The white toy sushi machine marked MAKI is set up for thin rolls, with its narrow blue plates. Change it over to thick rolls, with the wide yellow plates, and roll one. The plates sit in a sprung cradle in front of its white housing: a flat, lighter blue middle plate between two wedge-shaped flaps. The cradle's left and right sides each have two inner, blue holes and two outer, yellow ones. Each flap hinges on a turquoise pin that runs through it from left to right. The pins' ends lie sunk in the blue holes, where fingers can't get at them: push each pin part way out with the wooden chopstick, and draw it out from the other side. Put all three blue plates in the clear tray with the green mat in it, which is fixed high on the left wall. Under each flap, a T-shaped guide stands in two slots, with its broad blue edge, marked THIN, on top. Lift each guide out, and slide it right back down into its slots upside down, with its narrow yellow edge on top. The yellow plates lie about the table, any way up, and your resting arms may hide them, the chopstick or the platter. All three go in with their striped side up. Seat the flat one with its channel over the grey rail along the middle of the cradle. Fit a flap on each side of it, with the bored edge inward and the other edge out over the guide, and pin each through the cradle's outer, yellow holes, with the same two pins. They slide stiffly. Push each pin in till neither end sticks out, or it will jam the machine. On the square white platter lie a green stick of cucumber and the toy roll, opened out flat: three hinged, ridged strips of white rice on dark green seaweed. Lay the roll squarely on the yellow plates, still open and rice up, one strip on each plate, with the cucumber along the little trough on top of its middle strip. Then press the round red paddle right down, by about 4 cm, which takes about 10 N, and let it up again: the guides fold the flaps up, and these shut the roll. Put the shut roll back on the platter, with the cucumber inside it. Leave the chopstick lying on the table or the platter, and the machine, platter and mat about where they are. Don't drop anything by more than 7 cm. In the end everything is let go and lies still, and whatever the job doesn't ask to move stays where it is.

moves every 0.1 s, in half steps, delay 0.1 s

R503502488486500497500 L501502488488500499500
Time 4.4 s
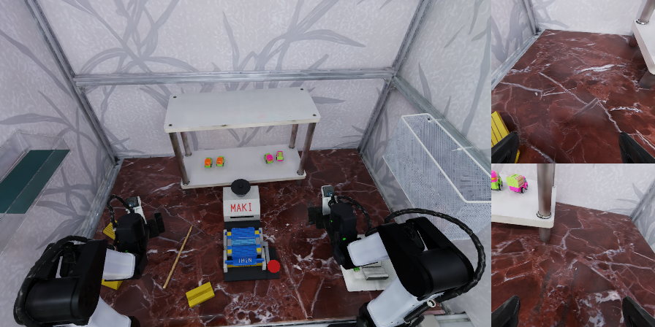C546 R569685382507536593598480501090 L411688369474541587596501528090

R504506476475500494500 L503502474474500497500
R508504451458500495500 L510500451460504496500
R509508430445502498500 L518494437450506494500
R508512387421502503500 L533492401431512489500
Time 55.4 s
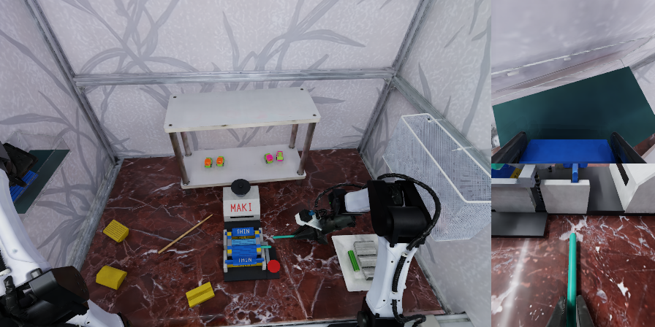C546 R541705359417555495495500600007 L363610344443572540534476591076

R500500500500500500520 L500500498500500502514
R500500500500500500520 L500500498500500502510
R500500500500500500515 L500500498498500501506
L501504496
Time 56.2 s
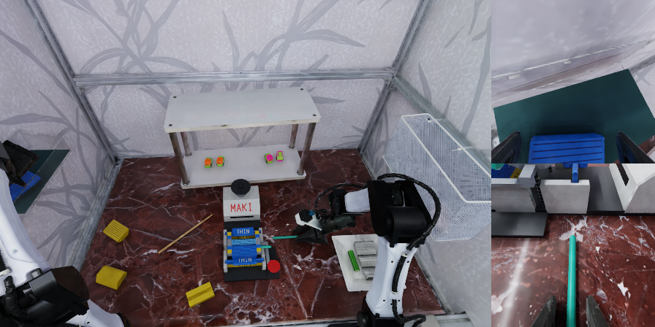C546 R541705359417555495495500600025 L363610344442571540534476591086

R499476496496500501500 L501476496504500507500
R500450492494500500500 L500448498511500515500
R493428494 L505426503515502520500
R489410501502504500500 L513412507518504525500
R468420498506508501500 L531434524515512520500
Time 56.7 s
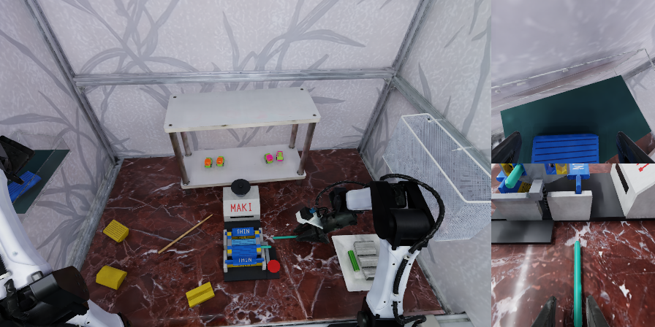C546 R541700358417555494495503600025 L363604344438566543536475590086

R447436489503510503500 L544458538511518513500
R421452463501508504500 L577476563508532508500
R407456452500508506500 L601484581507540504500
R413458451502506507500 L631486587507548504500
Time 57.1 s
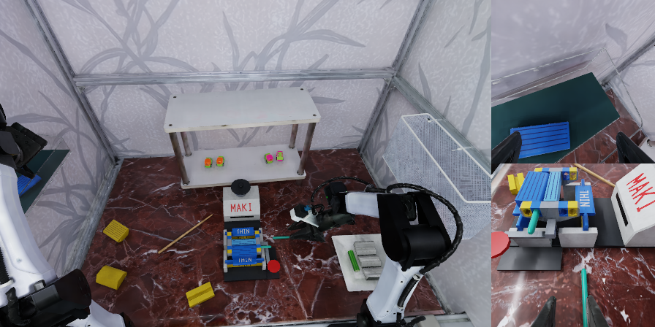C546 R535691354417556496496501600025 L370599348439561551545474585086

R424460460505506505500 L645488580506550501500
R446472476505506503500 L652502559505548503500
R461482482506504500500 L653516539505544503500
R480490499506506500500 L646546508501536504500
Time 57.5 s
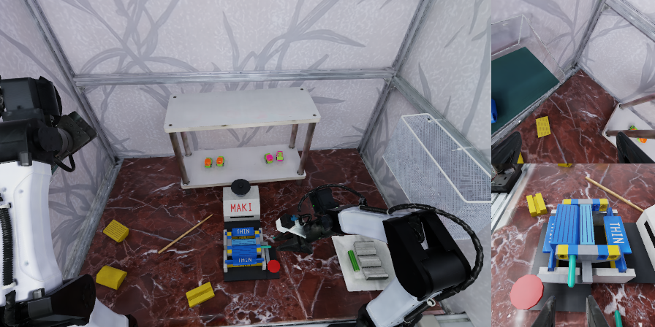C546 R521686341416553493493503600025 L398600362458560568571475566086

R489492510508506500500 L635562489499528504500
R496494516508506500500 L622582475497518503500
R496492516509504498500 L615594469496512501500
R497492514509504498500 L612602465494510500500
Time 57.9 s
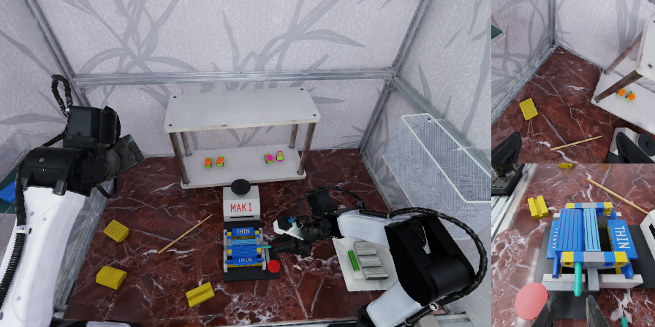C546 R520686340416553493494504600025 L423612358472563572585481550085

R497492514508504500500 L610606464494510499500
R495492511508502500500 L613608463494510499500
R496494507506500500500 L615608463492508498500
L618608464493510496500
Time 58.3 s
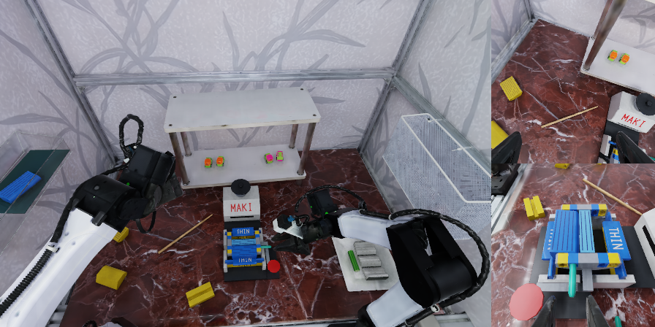C546 R519685341416554496496501600025 L444631350481569570592487538085

L618612464490510498500
L618620464488510499500
L621624463487510503500
L621626461487512503500
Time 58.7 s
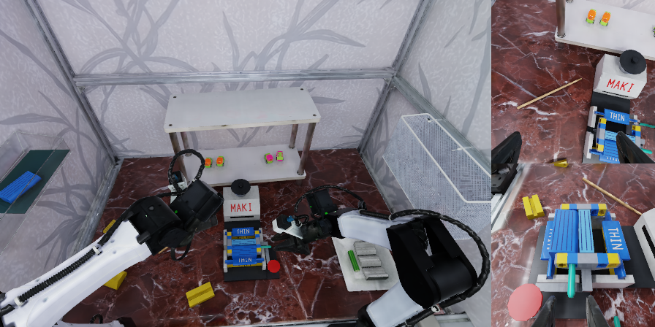C546 R519686341416554496496501600025 L466648343490573567596490525085

L619624460488512505500
L609620462488512505500
L599614461488512507500
L577600464488510507500
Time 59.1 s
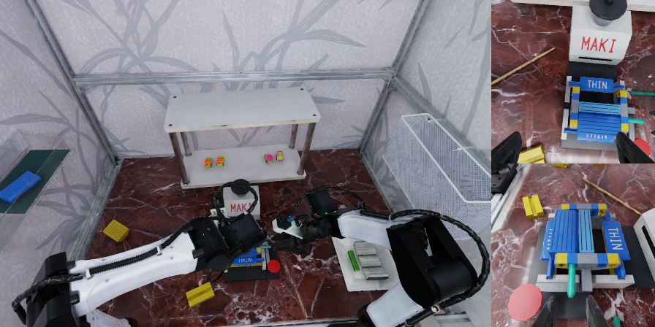C546 R519686341416554496496501600025 L487666335495578563599495513085

L564590467488508507500
L544570474488504505500
L533556477490502506500
L517536484491500504500
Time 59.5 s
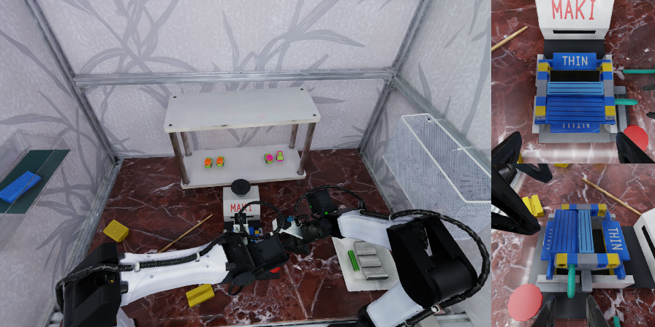C546 R519685342416554496496500600025 L497678331497580560600499507085

L509522490493498502500
L502514492494498500500
L500514494495498503500
L498514493493498502500
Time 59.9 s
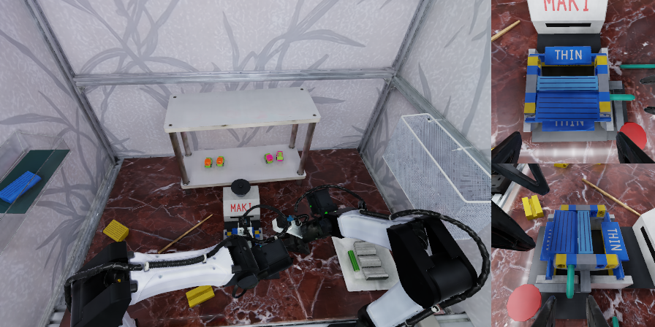C546 R519685342416554496496500600025 L499680330497580559600499506085

L496514493493498504500
L496514493495498505500
L493512494495498505500
L491508494
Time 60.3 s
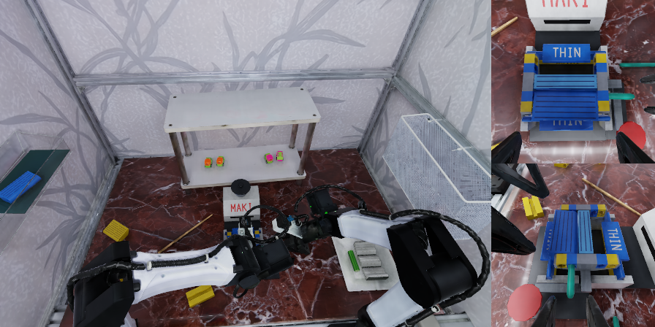C546 R519685342416554496496501600025 L500681330497581558600499507085

L495502497
L496500499
hold
hold
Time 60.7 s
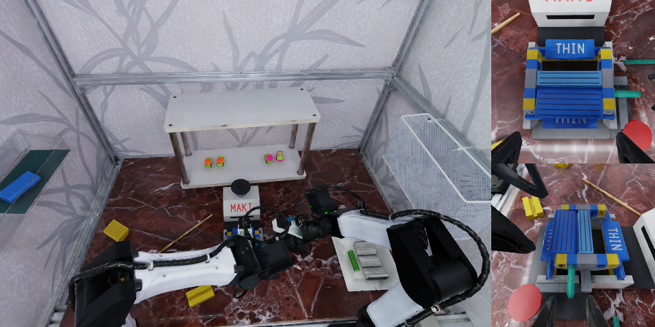C546 R519685342416554496496501600025 L499682329496582557600500507085

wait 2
R487502503501502502500 L505514505503500497500
R476502506 L506526508
R476504506 L506528508501500494500
R482510508500504502500 L499536506
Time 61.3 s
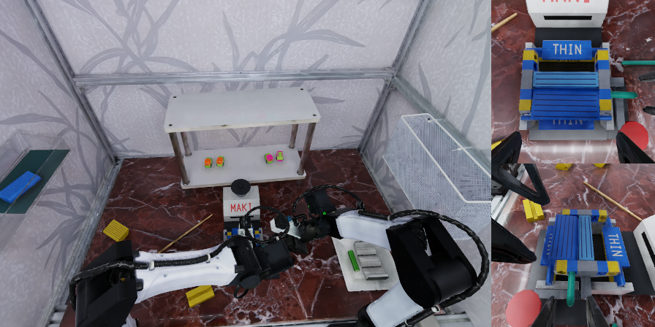C546 R517684341416553496494499600025 L500682330497582557600499507085

R488516507 L495536503
R489522503498506500500 L495536505500500502500
R490526499495504497500 L493534504
R494528499493504496500 L493528504
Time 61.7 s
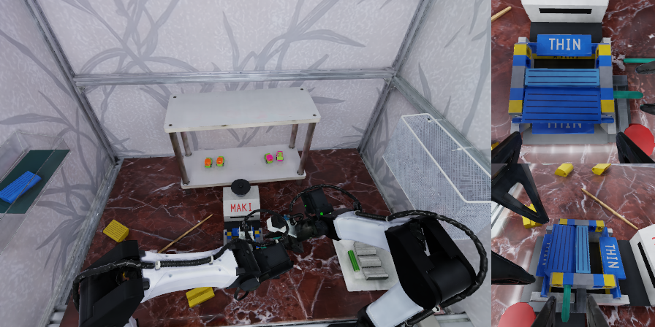C546 R514683342414551497494496600025 L500686330498582557600498507085

R498532500493504496500 L488524507
R499534498493506494500 L487522511499500504500
R497538495491504494500 L484524513
R500536494491504494500 L488522507
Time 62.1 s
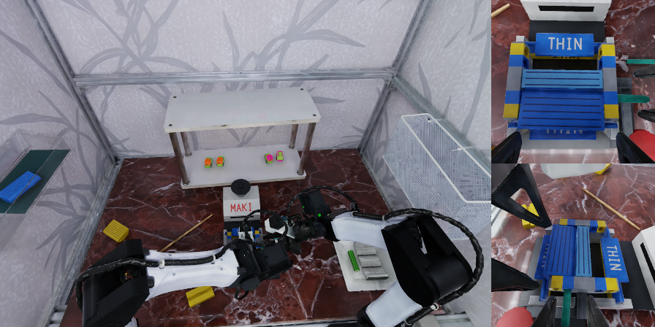C546 R513684342414552496493496600025 L500688331497582557600498508085

R503532497491504496500 L489518503
R504526499493506496500 L490516499
R505524497493506496500 L490516499
R505524497493506496500 L490516499
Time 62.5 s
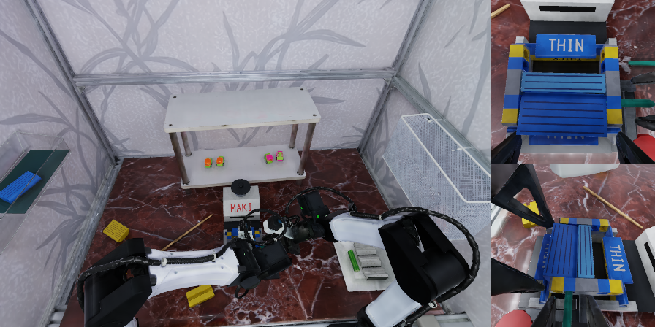C546 R512686342415552496493497600025 L500688332497582557600498508085

R505524497493504496500 L490514499
R505520497495504497500 L492512500
R504514501 L496506501
R502506500
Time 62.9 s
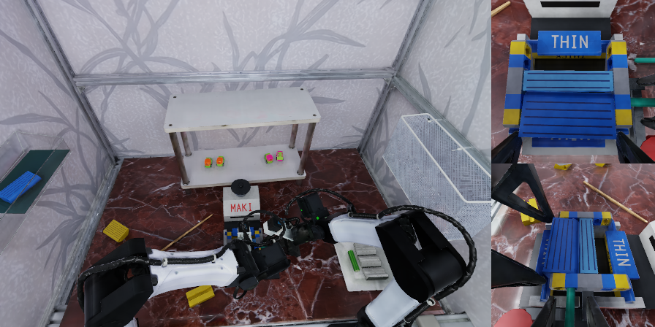C546 R513688341415553496495500600025 L499690332496582557600500507085

hold
hold
hold
R500500498500500500474 L498500500500500502483
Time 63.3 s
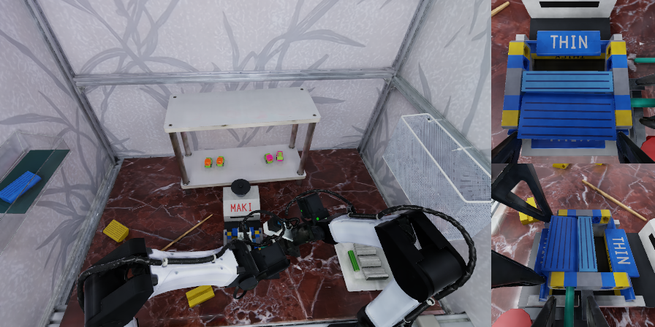C546 R513689341416553497496500600025 L499690332496582557600500507085

R500500498500500500474 L498500500500500500483
R500500500500500500491 L500500500500500500491
R501500502500500498494 L498500500500500502493
R501500502500500500494 L498500500500500502493
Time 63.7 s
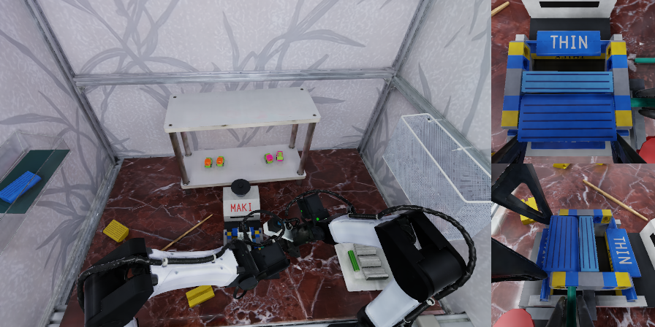C546 R513689341415553496496500600007 L499690332496582557600500507075

R502500500500500500494 L498500500500500502493
R500500502
R500500500
hold
R500500502
R522502495500496498494
R544504489500494498494
R561504487499492498494
R568506484497494497494
R550504484499494496494
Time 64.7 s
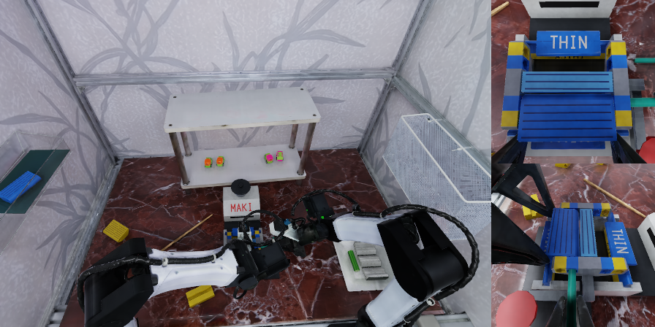C546 R518689341415552495494500600007 L499690332496582557600500507075

R541502484499494496494
R539502485499494496494
R538502487497496495494
R533502486497496495494
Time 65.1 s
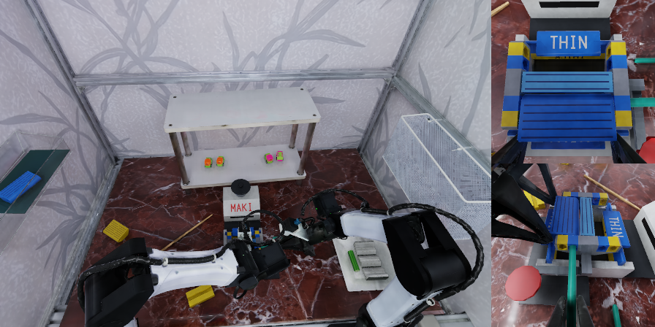C546 R525689342415552496494498600007 L499690332496582557600500507075

R526500488497498497494
R521500491
R520500495496500499494
R517498498
